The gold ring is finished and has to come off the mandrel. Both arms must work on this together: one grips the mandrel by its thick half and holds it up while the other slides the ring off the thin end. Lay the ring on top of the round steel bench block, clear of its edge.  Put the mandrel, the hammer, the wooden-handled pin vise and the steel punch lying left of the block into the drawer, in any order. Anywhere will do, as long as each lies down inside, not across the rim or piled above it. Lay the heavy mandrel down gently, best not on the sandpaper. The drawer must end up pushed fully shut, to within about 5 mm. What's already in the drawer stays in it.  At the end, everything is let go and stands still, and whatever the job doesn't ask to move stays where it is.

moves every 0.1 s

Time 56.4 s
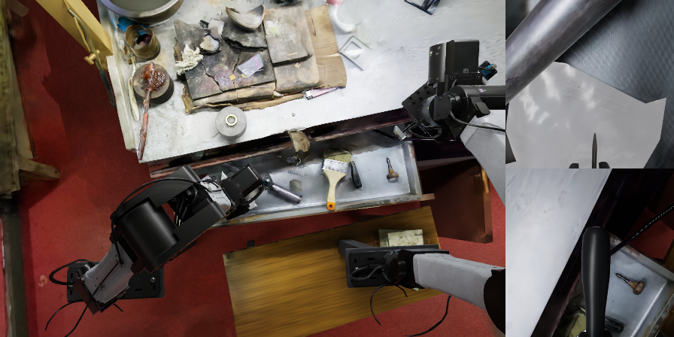C583 R596663303531592524563498422010 L494730261514599506539500408013

hold
R500499502
R500499502
R500498502
R500498502
R500499502
R500499502
R500499502
R500499502
hold
R500504493501496500491 L499485497502499500500
R499510485502492499491 L499470494503499501500
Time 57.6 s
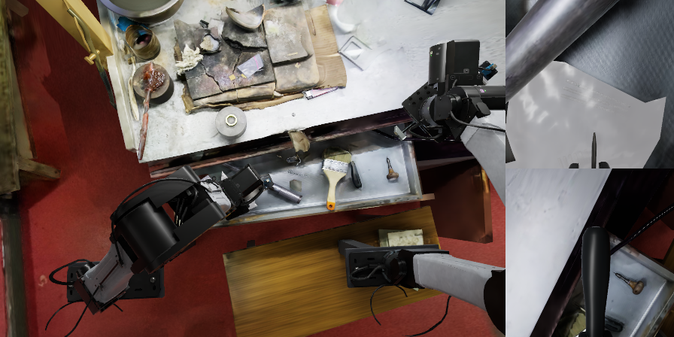C583 R596663302531592525564499423010 L494729261513599506539500408013

R499512483501491499491 L499468494503499500500
R498519478501486499491 L498465492511497501500
R498524478502482499491 L492469487517495504500
R497531473503478499491 L486477481522493507495
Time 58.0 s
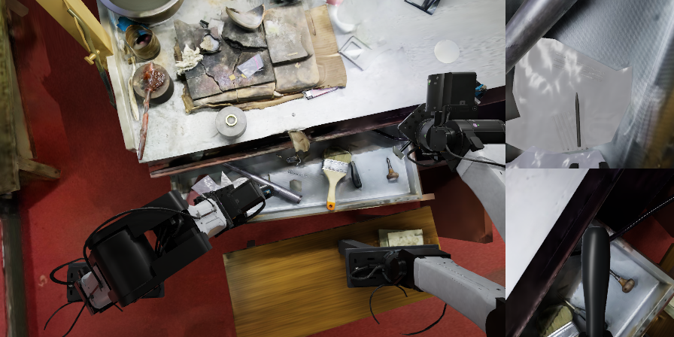C583 R596669293529591528573498432010 L492721255510598515537510408012

R496532475504475500491 L487480485526492507495
R495532482505473500491 L487485492528489506500
R494533487506472499491 L487486496530488505500
R492535491506472499491 L489487497531487503500
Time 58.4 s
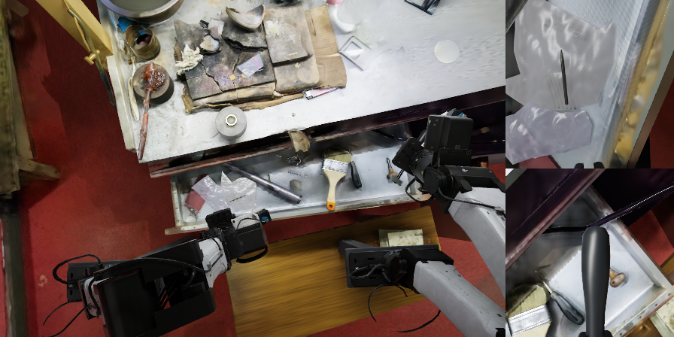C583 R596678284522591534585499447010 L488719248501594535535532412008

R492537494507471499491 L487490496532487503500
R492538499508471500491 L482495494532487505500
R492539504509471500491 L479497494531487506500
R490541508508471499491 L480496494532488506493
